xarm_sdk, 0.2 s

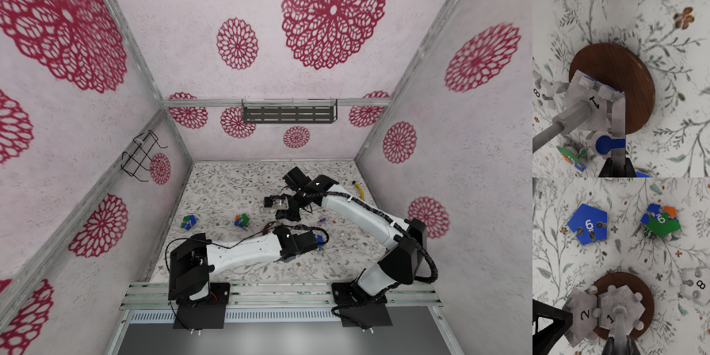R 240 10 195, -5 54 -84, 100 8 -1, 10. L 170 6 107, 45 4 -89, -89 -9 -45, 9. Camera -56 59 799, 64 0 -77, 0 -100 0
right.set_servo_cartesian([240.2, 9.8, 194.8, -179.5, -32.7, 94.3])
right.set_gripper_position(86)
left.set_servo_cartesian([169.5, 5.5, 106.8, -153.1, -0.6, -84.2])
left.set_gripper_position(77)

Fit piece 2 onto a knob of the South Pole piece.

right.set_servo_cartesian([237.2, 3.7, 180.9, -176.9, -29.7, 92.5])
right.set_gripper_position(0)
left.set_servo_cartesian([173.4, 5.6, 110.4, -152.6, -0.3, -83.8])
left.set_gripper_position(0)
